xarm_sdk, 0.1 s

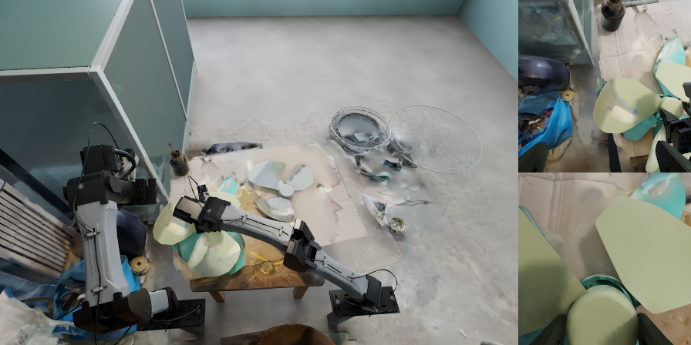R 280 179 102, 47 10 -88, 25 -97 2, 59. L 273 354 305, 47 1 -88, 1 -100 0, 92. Camera -142 31 987, 56 -3 -83, -6 -100 -1
right.set_servo_cartesian([280.2, 178.9, 102.2, 178.4, -28.9, 15.5])
right.set_gripper_position(545)
left.set_servo_cartesian([273.5, 354.5, 305.1, -179.7, -28.0, 0.3])
left.set_gripper_position(850)

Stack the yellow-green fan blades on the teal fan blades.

right.set_servo_cartesian([283.2, 177.3, 112.5, 178.7, -30.4, 14.8])
right.set_gripper_position(175)
left.set_servo_cartesian([273.5, 354.5, 305.3, -179.7, -28.0, 0.3])
